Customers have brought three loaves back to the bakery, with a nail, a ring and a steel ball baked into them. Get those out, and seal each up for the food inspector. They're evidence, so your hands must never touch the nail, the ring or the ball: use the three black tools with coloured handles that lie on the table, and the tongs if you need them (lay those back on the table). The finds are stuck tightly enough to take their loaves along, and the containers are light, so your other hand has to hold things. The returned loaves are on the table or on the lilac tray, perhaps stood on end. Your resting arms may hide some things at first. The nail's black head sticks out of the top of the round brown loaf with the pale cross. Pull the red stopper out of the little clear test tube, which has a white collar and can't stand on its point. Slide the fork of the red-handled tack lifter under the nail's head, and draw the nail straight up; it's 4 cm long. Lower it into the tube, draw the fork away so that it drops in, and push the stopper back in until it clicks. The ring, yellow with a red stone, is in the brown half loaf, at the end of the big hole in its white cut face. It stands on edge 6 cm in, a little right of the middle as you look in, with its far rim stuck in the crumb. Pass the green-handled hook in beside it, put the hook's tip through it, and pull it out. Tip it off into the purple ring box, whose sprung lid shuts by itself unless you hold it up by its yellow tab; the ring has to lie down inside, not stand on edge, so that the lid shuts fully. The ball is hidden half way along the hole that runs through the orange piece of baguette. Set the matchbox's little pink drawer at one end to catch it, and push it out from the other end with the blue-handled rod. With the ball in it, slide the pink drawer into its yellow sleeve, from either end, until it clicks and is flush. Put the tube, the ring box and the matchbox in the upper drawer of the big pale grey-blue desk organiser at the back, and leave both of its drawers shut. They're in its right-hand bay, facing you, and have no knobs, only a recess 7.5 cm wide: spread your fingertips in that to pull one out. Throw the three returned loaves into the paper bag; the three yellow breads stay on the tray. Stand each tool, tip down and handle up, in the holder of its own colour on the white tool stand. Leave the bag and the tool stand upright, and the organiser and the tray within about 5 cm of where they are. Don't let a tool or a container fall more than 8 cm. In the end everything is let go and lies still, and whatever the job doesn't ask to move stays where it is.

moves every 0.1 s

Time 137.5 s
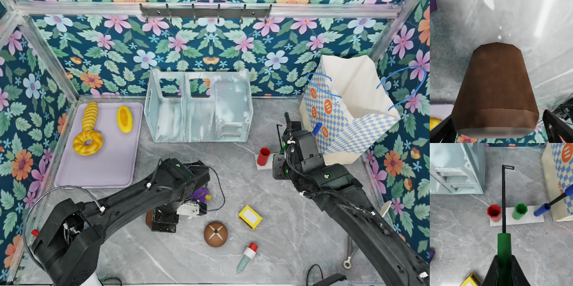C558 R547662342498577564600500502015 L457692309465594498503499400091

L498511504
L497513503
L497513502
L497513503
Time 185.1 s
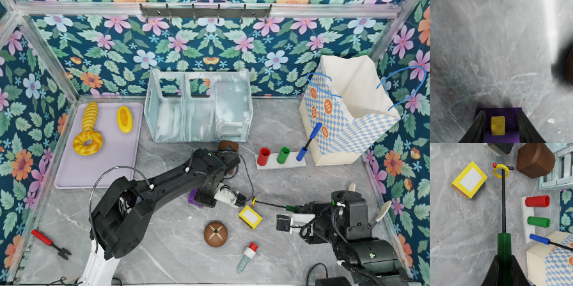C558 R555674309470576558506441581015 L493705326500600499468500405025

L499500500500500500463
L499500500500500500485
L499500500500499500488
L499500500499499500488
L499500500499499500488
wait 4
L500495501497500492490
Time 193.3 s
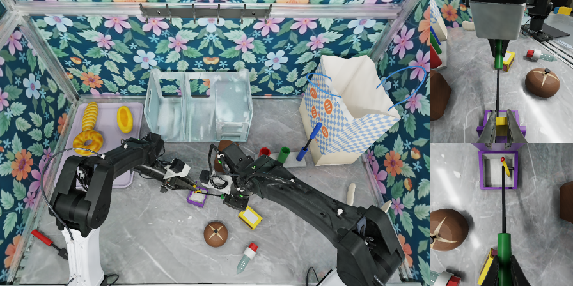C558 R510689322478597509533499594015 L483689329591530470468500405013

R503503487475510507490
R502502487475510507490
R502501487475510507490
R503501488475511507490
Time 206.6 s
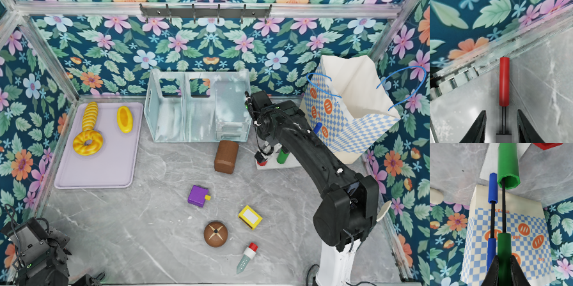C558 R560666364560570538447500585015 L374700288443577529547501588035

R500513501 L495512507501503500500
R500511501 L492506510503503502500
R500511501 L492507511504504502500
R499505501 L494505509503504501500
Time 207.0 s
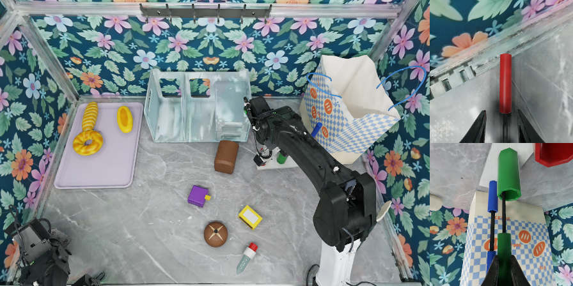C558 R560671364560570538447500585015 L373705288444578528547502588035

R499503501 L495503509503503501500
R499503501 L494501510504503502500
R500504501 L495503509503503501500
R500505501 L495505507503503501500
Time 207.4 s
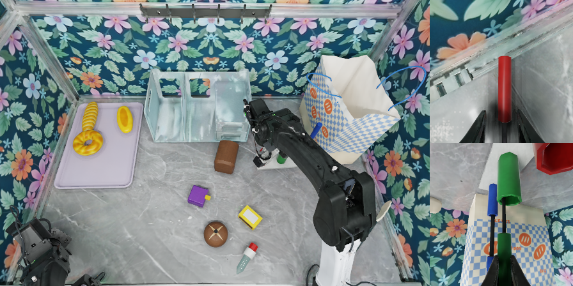C558 R560673364560570538447500585015 L371707289443577529547501588035

R500505501 L494504508503503501500
R500502501 L496502507503503501500
L497499507503503501500
R499497501 L499497506502503501500
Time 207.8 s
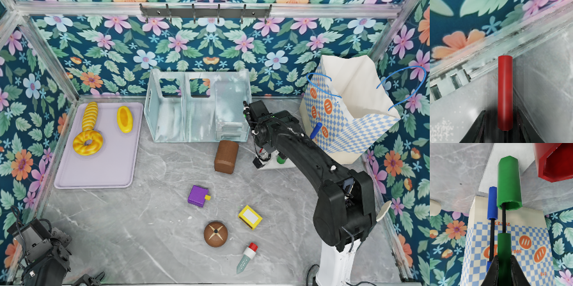C558 R560675364560570538447500585015 L371709290444577529547501588035

R499497501 L499496505502502501500
R500497501 L499497504
R500497501 L499497504
R500498501 L500498504
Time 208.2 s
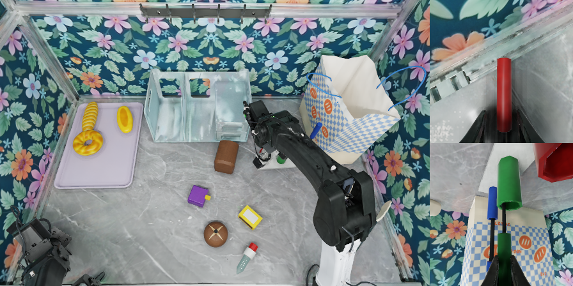C558 R560675364560570538447500585015 L370709290443577530548501588035

R500498500 L500498503
R500497500 L500498502
R500498500
R500498500
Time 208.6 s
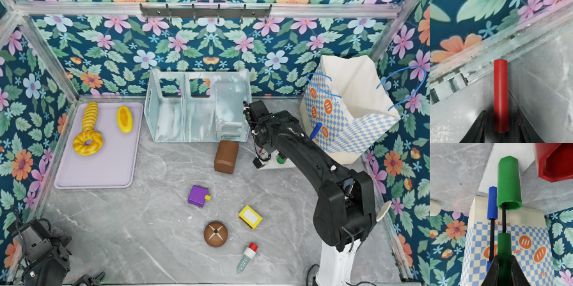C558 R560675364560570538447500585015 L370708291444576532549500587035

R500498500
R500498500
R500498500
R500498500
R500498500
R500498500
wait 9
R500498500500500500540 L500500500500500500471
R500498500500500500540 L499500500500500500471
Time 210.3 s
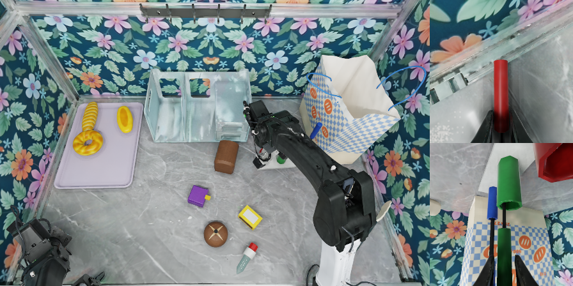C558 R560675364560570538447500585039 L370708291444576532549500587017

R500498500501500500540 L500500500500500500486
R500498501501500500540 L500500500500500500493
R500499501501500500534 L500500501500501500493
R500500500500500500515 L500500501500501500493
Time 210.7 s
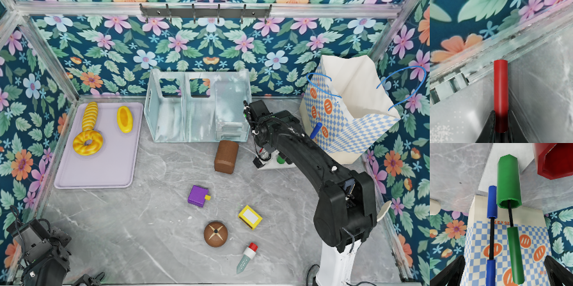C558 R560674364560570538447499585092 L370708291444576531549500587014

hold
hold
hold
L504489501500503499490
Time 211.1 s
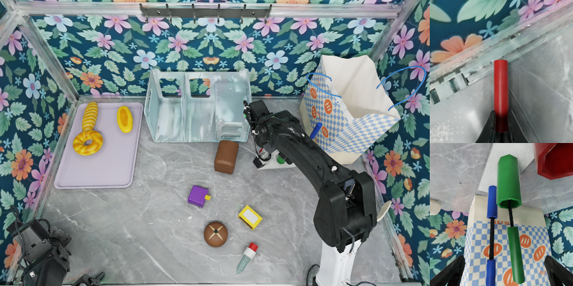C558 R560674364560570538447499585092 L370708291444577532550500587014

L509477502500507499490
R492491495 L520471502499515500490
R484481490 L530474501497521499490
R479473487501501501500 L546487498493530496490
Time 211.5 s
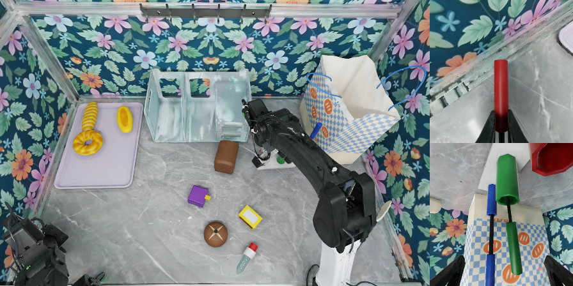C558 R557670364559570539446498584092 L374696293445572542560500580014

R476471484501502502500 L556495498491536494490
R479481484503506505500 L563497499490541494490
R482490486505510509500 L565496500490544495490
R482501490509515515500 L566495500491545495490
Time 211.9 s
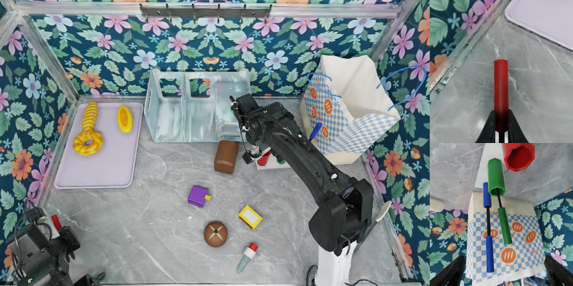C558 R550662361556571542450489586092 L389692294465576555586503551014

R479507493512519521500 L566494500492545496490
R475510495515522526500 L565497499494545496490
R472509496518525530500 L564498499495544497490
R469509497521527533500 L562503498497543497490
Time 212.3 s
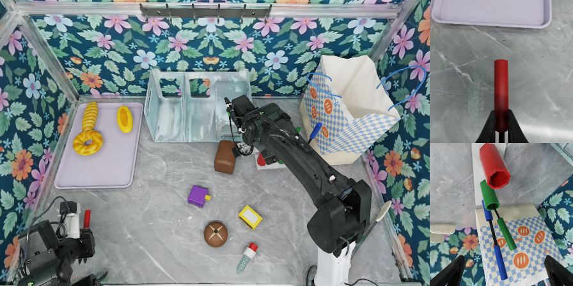C558 R544664359549576542471469591092 L408690296493580560600503507014

R468508497523529535500 L562505499498543497490
R467509498523530537500 L559507500500541497490
R465509500524530538500 L558511500501540497490
R464509501524530539500 L557515500501540497490
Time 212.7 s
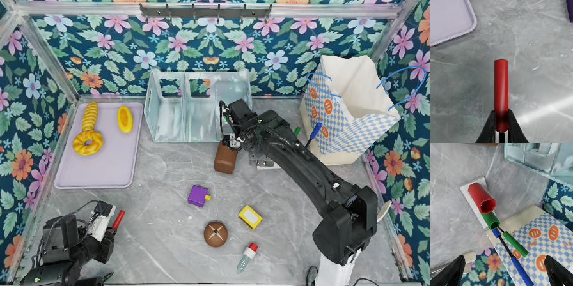C558 R537666357537580547508446584092 L427691296522580556592502462014

R463509502525531539500 L556518502501539497490
R462506504526531540500 L552517504503537497490
R462505506527531541500 L549514505504535496490
R463504507527531541500 L542513506506529496490
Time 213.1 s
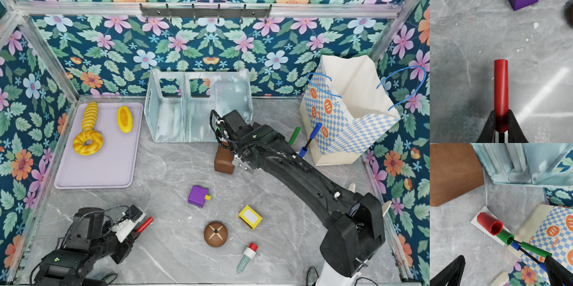C558 R528669356527578556547438563092 L442697296542581541571499430014

R463503507527531541500 L537511506506526496490
R464502509527530541500 L528512504506519496490
R466502509527530540500 L521512504505514496490
R468503509527530539500 L515513501504510496490
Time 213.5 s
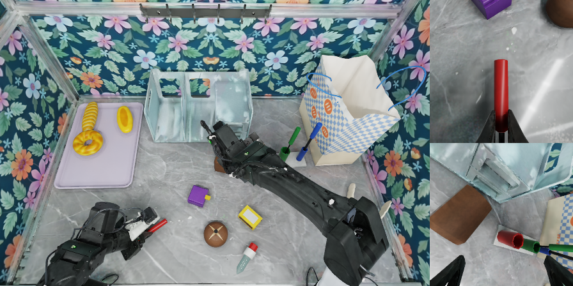C558 R519673355518573566578449535092 L449701298550579535558500418014

R469504510528530539500 L512513500503508496490
R471511510528530538500 L509513499502506497490
R472517510527529537500 L508512498502504497490
R476525510524526533500 L507511497502503497490
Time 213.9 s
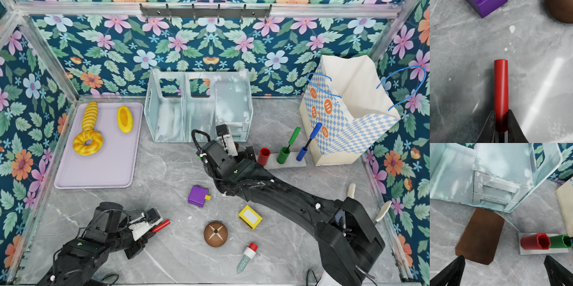C558 R512677354515562577596471504092 L451705299552578535555501416014

R479533510521523528500 L506510496501503497490
R484537509517519522500 L505508496500502498490
R487535508514516519500 L504505496500502498490
R490528507512513516500 L504504495
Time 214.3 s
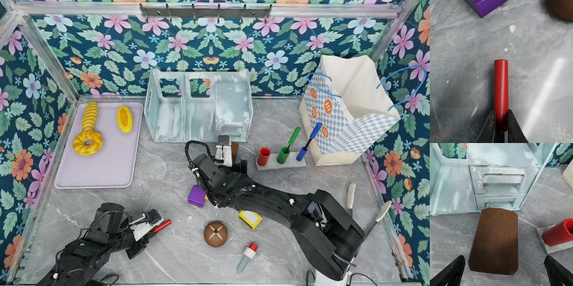C558 R508687355518555581598489486092 L451706299552578535554502416014

R492525506511511513500 L503505494
R494518504508509509500 L503505493
R496514503506506506500 L503505493
R497510502504504505500 L503504494
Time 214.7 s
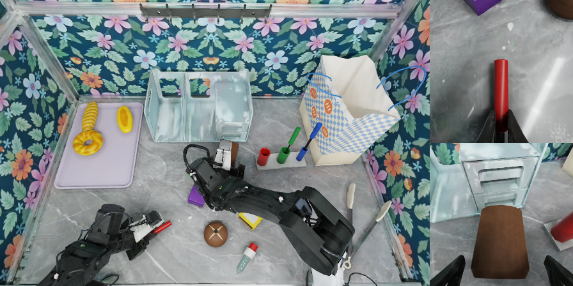C558 R507690356519552583598496480092 L451707298553578535554501416014

R497508502504503504500 L503502496
R498509501503503503500 L502500498
R499510501502502502500
R499510500
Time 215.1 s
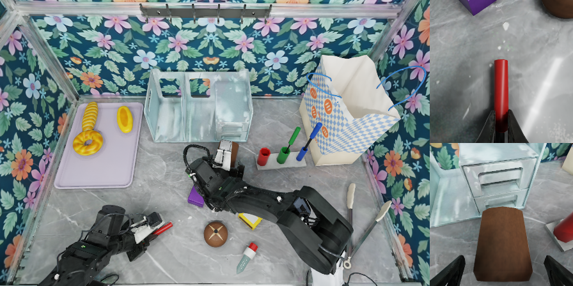C558 R507691356519551584597499478092 L452708298554577534552501415014

R499508500
R499503500
hold
hold
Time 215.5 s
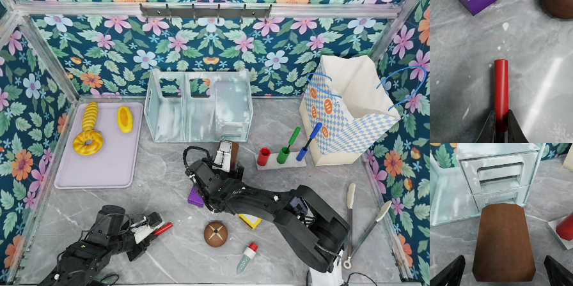C558 R506693356520550584597500477092 L452708298554577534552501415014

hold
hold
R502507506 L500501500499500500519
R503513513500499499500 L500501500499500500519
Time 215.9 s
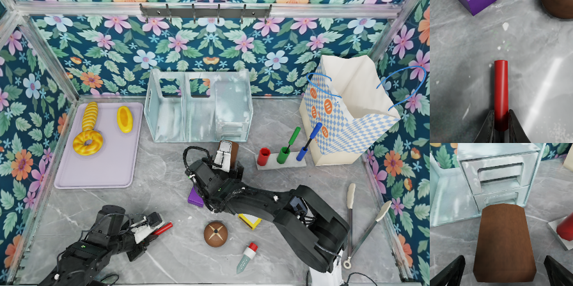C558 R506693357519550584597501477092 L452708298554577534552501415024

R504518517 L496492498500500500515
R504518518 L493485497
R504513516500498500500 L491482495
R501508514 L492482496
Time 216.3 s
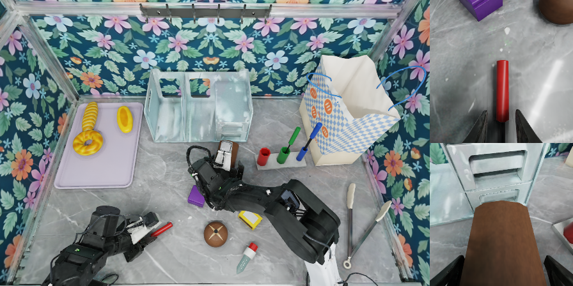C558 R508698361521549585597499476092 L450704297555575536554502416031

R499506512500497501500 L493485494
R498507510499497501500 L493490492497502502500
R499507509498497501500 L494490493497502501500
R499506508498497501500 L495490494
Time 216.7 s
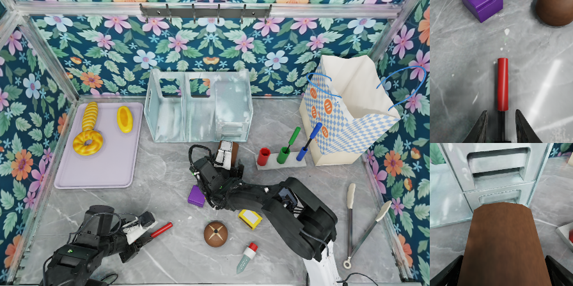C558 R508700362521548585597499477092 L449701296554576535554501416031

R499505509499497501500 L495489495
R499506509 L496488495
R498505508 L497490496
R498504506498498501500 L498493497
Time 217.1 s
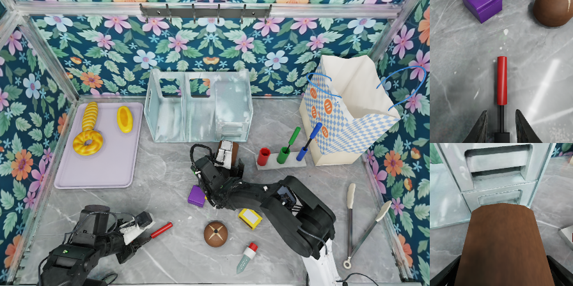C558 R508701364520548585597499477092 L448699295555576534553500415031

R498502505498498501500 L499495498
R498501505498498501500 L499495499
R498501505498498501500 L499495500
R498501505498498501500 L499494501
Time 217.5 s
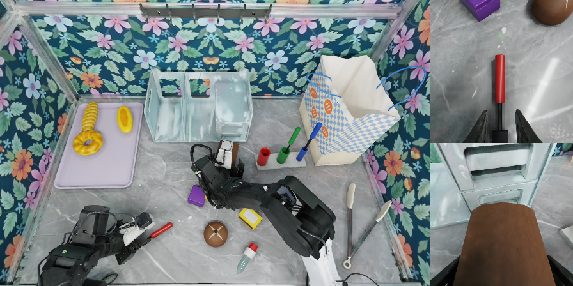C558 R508702364520549585597500477092 L447699295555577534553500415031

R498501504 L499495501
R497500503 L500497500
R498499502
hold
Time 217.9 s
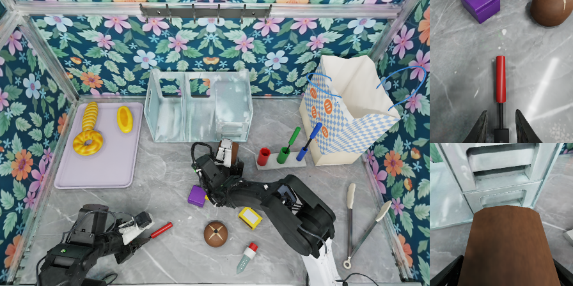C558 R507702365518550585598500479092 L447698295555577533552500415031

hold
hold
hold
hold
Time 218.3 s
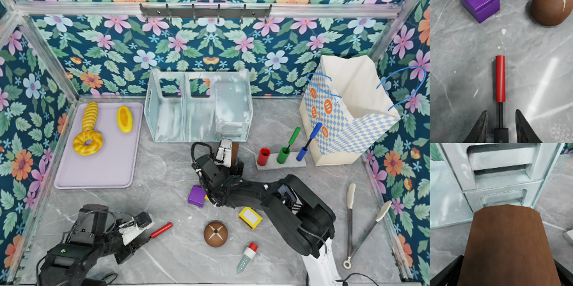C558 R507702365518550585598500479092 L447698295555577533552500415031

hold
R500500500501500500471 L500500501501500500512
R500499500501500500471 L500500501501500500512
R500500500501500500484 L500500501501500500506
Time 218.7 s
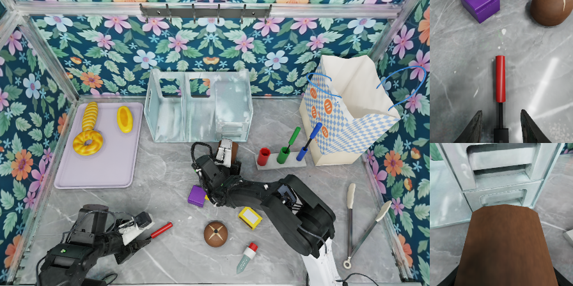C558 R508702365518550585598499479073 L447698295555577533552500415043

R500499500501500500490
R500500500501500500490
R500500500501500500490
R502484499
R505469498
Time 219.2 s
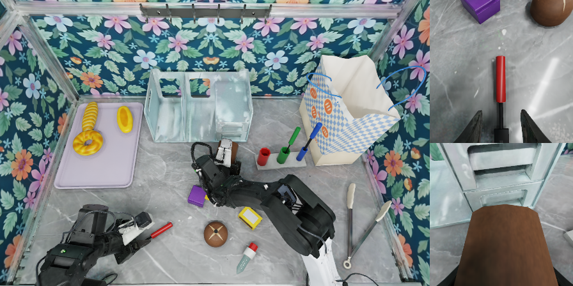C558 R508702365518550585598499479073 L447697295555577534552500415043

R514452495 L516495497495498503500
R522435492 L532490493489496505500
R530424490504500502490 L546484491483492508500
R535426487503500501490 L546482495479484511500
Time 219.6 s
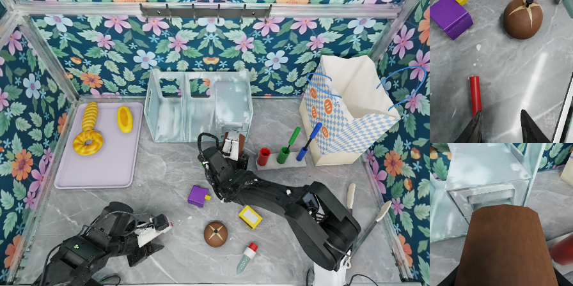C558 R514685364519548586598501479073 L461693290555581521544493410043

R537435484501499499490 L548484496477478514500
R536441483500498498490 L549485494475476516500
R535444482499497498490 L551490492478475518500
R534444482499496499490 L551495490480476519500
